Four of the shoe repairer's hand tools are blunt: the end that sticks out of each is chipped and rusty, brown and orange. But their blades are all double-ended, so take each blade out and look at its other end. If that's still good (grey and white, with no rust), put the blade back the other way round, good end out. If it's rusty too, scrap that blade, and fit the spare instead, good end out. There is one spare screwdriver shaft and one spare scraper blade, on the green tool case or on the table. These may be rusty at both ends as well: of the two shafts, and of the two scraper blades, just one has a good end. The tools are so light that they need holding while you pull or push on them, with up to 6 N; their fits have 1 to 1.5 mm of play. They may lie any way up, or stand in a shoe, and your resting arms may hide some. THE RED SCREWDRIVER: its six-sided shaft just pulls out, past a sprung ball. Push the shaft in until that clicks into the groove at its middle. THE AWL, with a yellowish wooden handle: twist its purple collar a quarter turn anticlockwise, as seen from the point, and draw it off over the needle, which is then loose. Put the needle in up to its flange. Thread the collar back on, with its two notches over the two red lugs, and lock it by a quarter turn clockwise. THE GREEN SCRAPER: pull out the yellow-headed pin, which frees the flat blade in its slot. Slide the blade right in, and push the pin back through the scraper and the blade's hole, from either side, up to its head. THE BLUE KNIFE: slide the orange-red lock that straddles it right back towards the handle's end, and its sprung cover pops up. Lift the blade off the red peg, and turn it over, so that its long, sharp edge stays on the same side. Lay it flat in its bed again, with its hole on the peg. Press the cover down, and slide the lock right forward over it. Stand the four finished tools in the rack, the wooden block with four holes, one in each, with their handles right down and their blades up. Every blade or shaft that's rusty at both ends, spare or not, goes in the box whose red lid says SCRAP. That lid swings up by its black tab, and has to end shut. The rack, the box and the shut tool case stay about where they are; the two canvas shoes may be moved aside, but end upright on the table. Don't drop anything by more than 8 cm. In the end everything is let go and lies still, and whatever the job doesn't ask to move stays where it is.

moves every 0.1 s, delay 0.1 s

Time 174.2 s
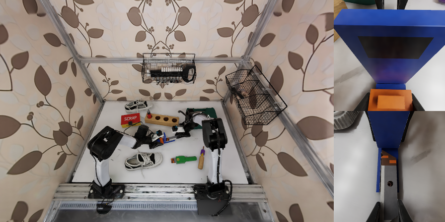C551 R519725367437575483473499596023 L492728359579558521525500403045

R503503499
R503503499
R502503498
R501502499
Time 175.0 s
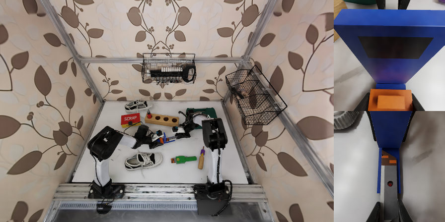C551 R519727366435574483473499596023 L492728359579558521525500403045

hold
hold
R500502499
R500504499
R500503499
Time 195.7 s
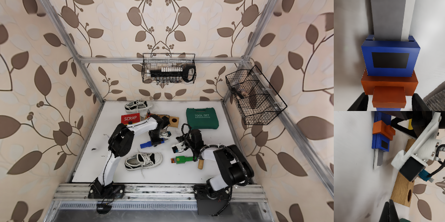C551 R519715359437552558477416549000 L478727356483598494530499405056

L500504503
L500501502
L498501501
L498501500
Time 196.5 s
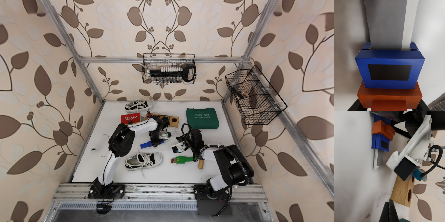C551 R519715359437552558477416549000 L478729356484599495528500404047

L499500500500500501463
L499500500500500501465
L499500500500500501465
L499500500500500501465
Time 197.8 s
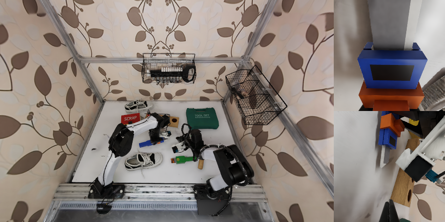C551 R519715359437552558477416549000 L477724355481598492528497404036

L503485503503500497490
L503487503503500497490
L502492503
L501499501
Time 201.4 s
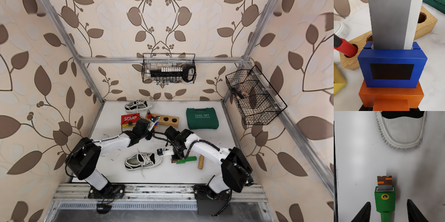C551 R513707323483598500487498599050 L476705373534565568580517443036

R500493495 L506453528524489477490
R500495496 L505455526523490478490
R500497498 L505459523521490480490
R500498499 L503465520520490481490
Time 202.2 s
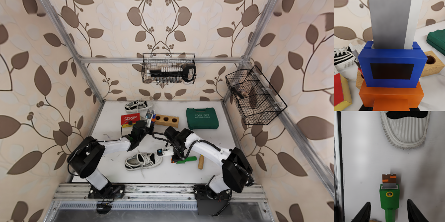C551 R513705321484599497487501599050 L476695382534537587592509461036

L502474513516493484490
L503476510514495486490
L503477508512496489490
L503479505510497491490
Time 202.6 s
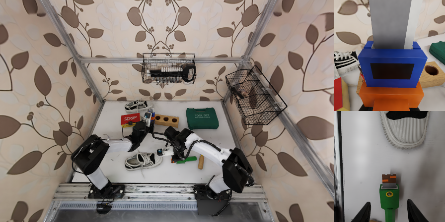C551 R513705321483599498487500599050 L475693384531529591594505466036

L503482504509498492490
L503485504507499492490
L503486504507499493490
L502487503506499494490
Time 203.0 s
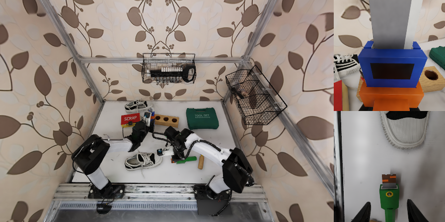C551 R513705321483599498487500599050 L476691385531524592594504467036

L502487502506499495490
L502488502505500495490
L501490502504500496490
L501494501502500498490
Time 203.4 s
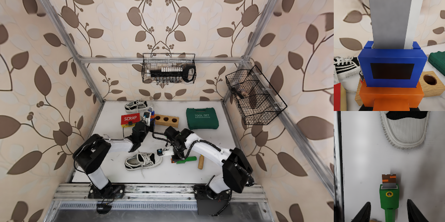C551 R513705321483599498487500599050 L476689385531520593595502468036

L500497500
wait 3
R500511500500499499500 L504497514
R499522500 L509494528
R500522500 L510494528
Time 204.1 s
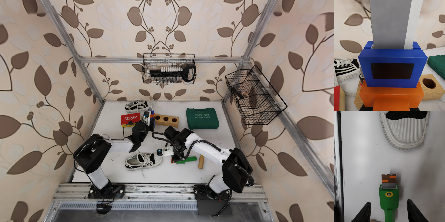C551 R513705321483599498487500599050 L476688386531518593595500468036

R502531498499498497500 L510492533
R501536499499497496500 L510493535
R502533498498497495500 L510495529
R502531498498498496500 L511495532
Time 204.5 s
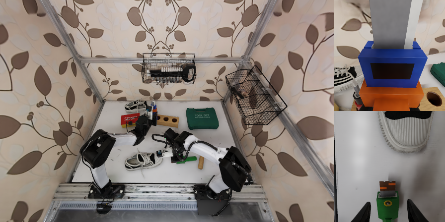C551 R512712322483598498486499599050 L480685397530516594595500470036

R502528500500499497500 L511497533498502502490
R504525499 L510497529499502501490
R505528498499499496500 L506514518499502501490
R505528498499500496500 L502528506498502502490
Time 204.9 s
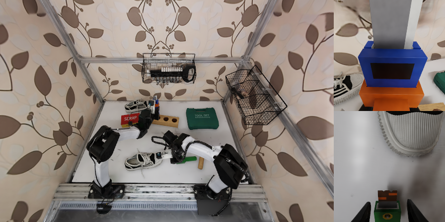C551 R511717322483598498485499599050 L483683406530516594595499470036

R505525498499500496500 L503528503498502502490
R506520497499500496500 L501518502
R506514498499500497500 L500505502
R507513497499500496500 L500496502502502499490
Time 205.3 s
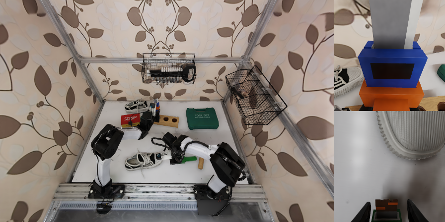C551 R510721322483598498485499599050 L483692407530520593595500469036

R509513496498500496500 L500495502
R510513495498500495500 L500497502
R509511496498500496500 L499498502
R506506498499500497500
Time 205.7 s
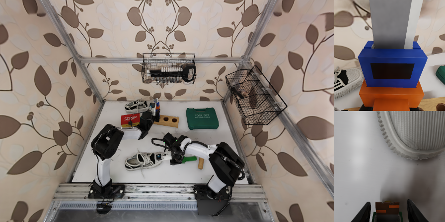C551 R510722322483599498485500599050 L484691407531519593595500468036

R503502500
R501500501500500499460
R501500501500500500460
R500500501500500500469
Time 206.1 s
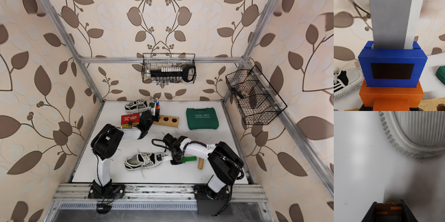C551 R512724321485599497485500599030 L483691407532518593595500467036

R500500501500500500472
R500500501500500500472
R500500501500500500472
R500491500
R500485500
R500479500
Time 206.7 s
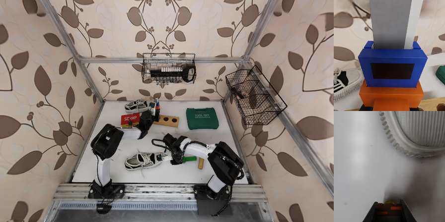C551 R512724321486599497484501599029 L483691407532518593594500467036

R499480501
R498479502
R499478502
R498477502502500502490
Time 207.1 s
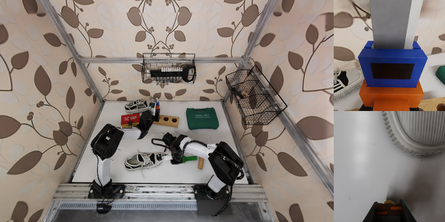C551 R512721321488599495484503599029 L483691407532518593594500467036

R498476502502500503490
R498476502502500503490
R498477502502501502490
R498478501502500502490
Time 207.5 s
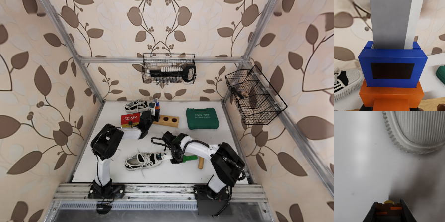C551 R512718321488599495484503599029 L483691407532518593594500467036

R498481501502501503490
R498484501502501503490
R498486502502501503490
R498487502502501502490
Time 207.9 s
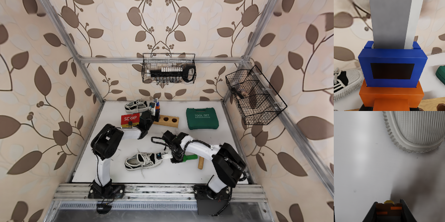C551 R512716321488599495484503599029 L483691407532518593594500467036

R497487502502501503490
R497487502502501503490
R497488503502501503490
R498492502
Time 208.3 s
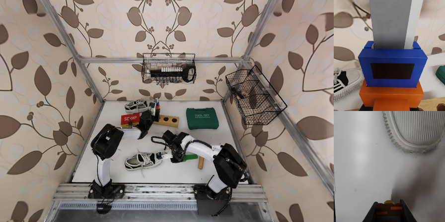C551 R512715321487599496484501599029 L483691407532518593594500467036

R499497500
hold
hold
hold
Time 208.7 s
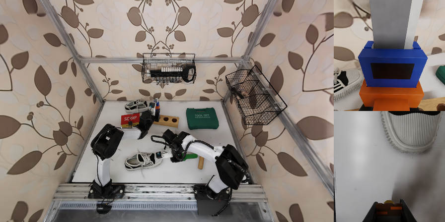C551 R512713321485599497484500599029 L483691407532518593594500467036

hold
R499486504500507500490 L501505500
R499472509499515499490 L501511500
R499470511499515500490 L501511500
R500469513499519499490 L501518499
R505474512497523497490 L500522499
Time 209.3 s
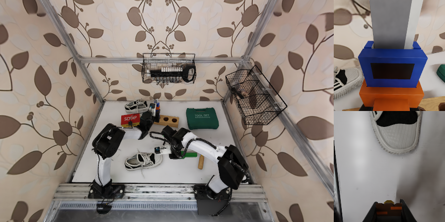C551 R510706324484599499492500600029 L484693407532519593594500467036

R506474513496526496490 L500528498
R505476515496527496490 L500535497
R506488511496521495490 L500535495
R506495509495520494490 L499533494495501502490
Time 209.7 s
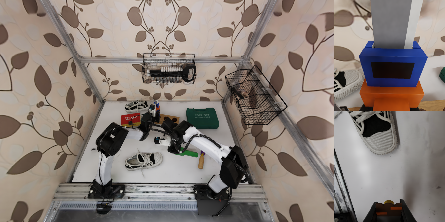C551 R509694329482598502517501598029 L484697409531514594595500468036

R506497508495519494490 L499519494497501501490
R505495511497518495490 L500505495
R504496510498514496490 L499504495
R504498509498512496490 L499506495
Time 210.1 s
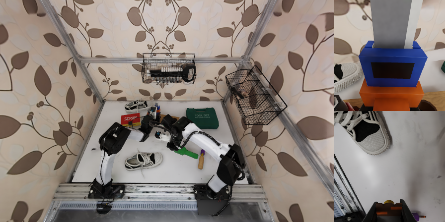C551 R510691331484599502534504594029 L484702408532517593595501468036

R503500508498511496490 L498506496
R502501509498512496490 L499505497
R502500510499512496490 L499505498
R502500511499512497490 L499505498
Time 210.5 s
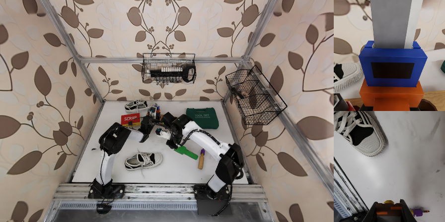C551 R510689332485599502542505590029 L483702408532516593595500468036

R502500510499510497490 L499505499
R503503508499507497490 L499505499
R502505506499504497490 L499505499
R502506505499502497490 L500505499
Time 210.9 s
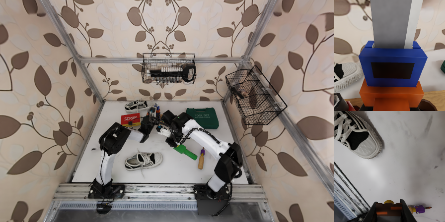C551 R510687334485599503551505586029 L483702408532516593595500468036

R501506505499502497490 L499505499
R501506505500501497490 L499505499
R501506505500501497490 L499505499
R501505504 L500505499
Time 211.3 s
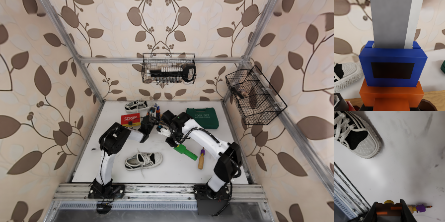C551 R510687334487599502552505585029 L483702408532516593595500468036

R500503504 L500504499
R500501502 L499504499
L499504499
L499504499
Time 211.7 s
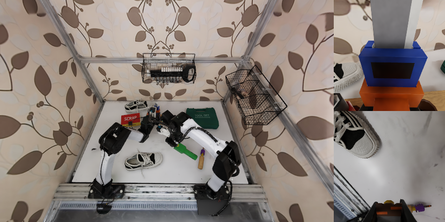C551 R510689335489599502553504585029 L483702408532516594595500468036

L500504499
L500504499
L500503499
hold
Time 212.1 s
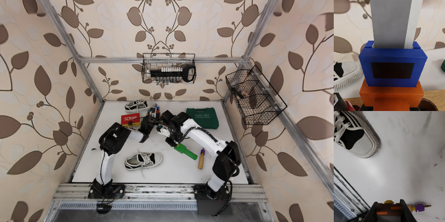C551 R511689335489599502553504585029 L483703407532517593595500468036

hold
hold
R500495506499508500490 L500499500500500500515
R500490511499516500490 L500499500500500500515
R499488517498523500490 L500499500500500500514
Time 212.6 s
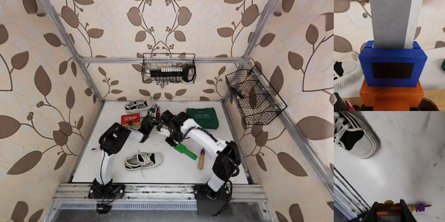C551 R510688336488599503555504583029 L483705407532519593595500468043

R500490516497527498490 L501491503503500499500
R502494514496528497490 L498486490505500497500
R503496513495529497490 L493486476505500497500
R504499507496521497490 L493485478505500497500
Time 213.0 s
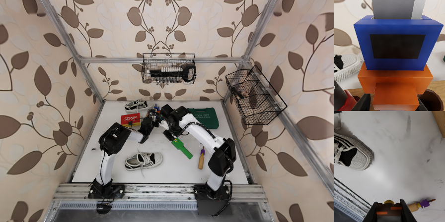C551 R509684343488599506574505567029 L482709404531523592595501468050

R504500508496521498490 L494477475506500496500
R503501509496523497490 L494472473508499495500
R502501513496526498490 L494475478508499495500
R502503516496528498490 L498476490508499495500
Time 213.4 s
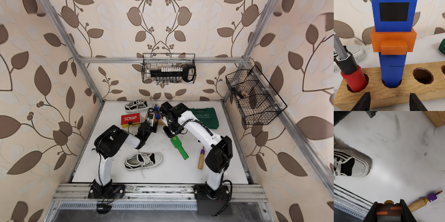C551 R509683346490599506587506549029 L478710394532525591594502467050

R503506515496529498490 L501477502507498495500
R503508515496529497490 L501480503506498496500
R502509513496526497490 L493474492505499497507
R502509511497524498490 L487466481504501497507
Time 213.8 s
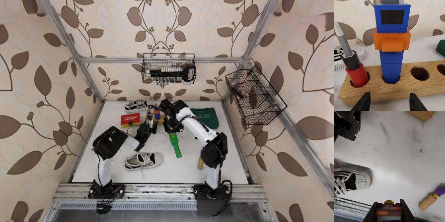C551 R509684351492600506596506527029 L478708393532523592594502467050

R502509509497522498490 L481460473503502498500
R502506506498516498490 L487469481502502498500
R501507508498515498490 L488478480499502500500
R501510508498515498490 L487488475496503502500
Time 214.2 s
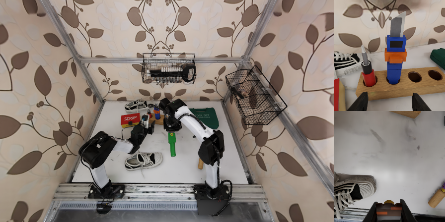C551 R509686355494600505600506505029 L473696386532518593594500467057

R502512510498517498490 L482490467494504504500
R502510507498514498490 L487489477496504503500
R501510509499514499490 L488488477496504503500
R500510511499515499490 L487494474494505504500
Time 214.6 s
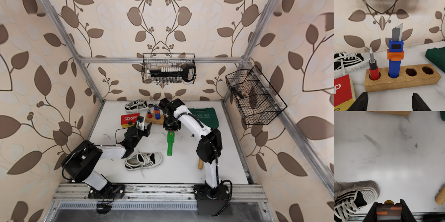C551 R509689357496600504599504489029 L468689377535519592594500465057

R499513513499517499490 L484494465492505506500
R499511511499514499490 L489495474494504505500
R500513510499514499490 L490496473493505505500
R500513510499515499490 L490504469490506507500
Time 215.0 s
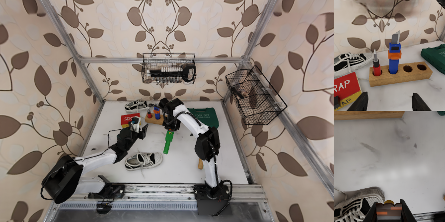C551 R509692360497600503597504477029 L464682369537521590593500462057

R499516513499517499490 L488503461489507508500
R499514511499513499490 L491502470492505506500
R499516511499514499490 L494507468490506507500
R500517511499515499490 L497514463487508509500
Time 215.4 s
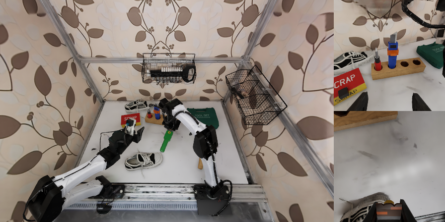C551 R509696363498600502592502462029 L459676359540525588591500459057

R500519512499518499490 L498511455486510510500
R500516510500514499490 L498506466490508507500
R499520511500514499490 L507513470489508508500
R499525511500515499490 L516520471487509509500
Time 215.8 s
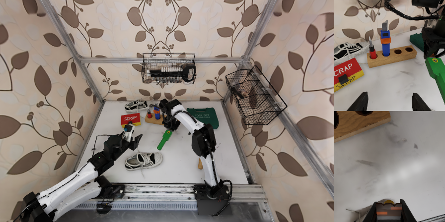C551 R509700366499600501586502450029 L458676348545533583588502452057

R500532512498517498490 L522521467487510508500
R502529508497513498490 L524523477488508507500
R503521503498508497490 L526525487490505506500
R503511500499504498490 L527524495492503504500
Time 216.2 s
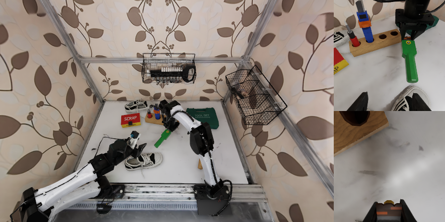C551 R508706369499600502578502437029 L466684337552548571580502440057

R502506498 L522517499495501502500
R503506497 L520508505499500499500
R503506496 L519500509501499496500
R503505496 L520503510501500497500
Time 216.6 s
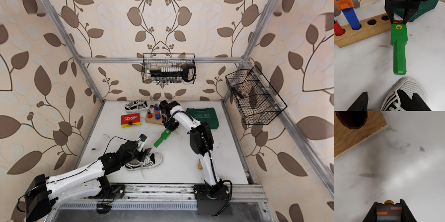C551 R508708370499600502576502435029 L472694335551558564577502436057

R501502498 L518503509
L516500508501500497500
L515498507502500497500
L513498506501500497500
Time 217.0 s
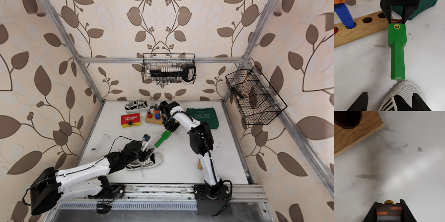C551 R509709369500600501576500435029 L476698336551559563577502436057

L513498506501500497500
L513498506
L513498506
L511496505
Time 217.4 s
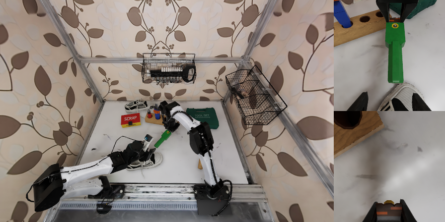C551 R509709369500600501576500435029 L478700337551559562576501436057

L509494505502500498500
L507493505502500498500
L506493505
L506493505
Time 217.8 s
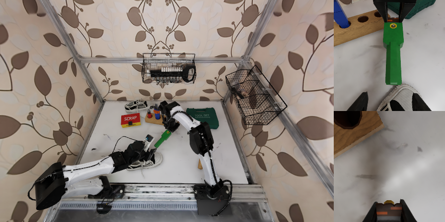C551 R509709369500600501576500435029 L479700337552559562576501435057

L506494505
L506493504
L504494503
L502496502
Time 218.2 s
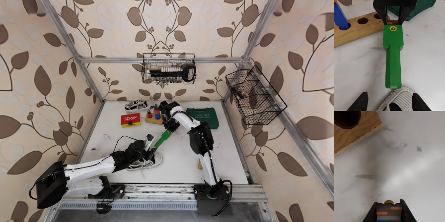C551 R509709369501600501576500435029 L480699338552558562576501435057

hold
hold
hold
L505507504501499499500
L510513509502500499500
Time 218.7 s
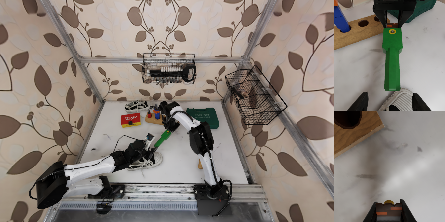C551 R509709369501600501576500435029 L481699338553558562576500435057

L513518512503500498500
L514519512504500497500
L514516515504500497500
L514517517503500498500
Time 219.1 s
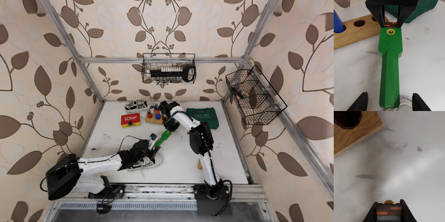C551 R509709369501600501576500435029 L485704341553557563576501435057

L508510512
L505501508
L502492505503501497500
L501493504502501498500
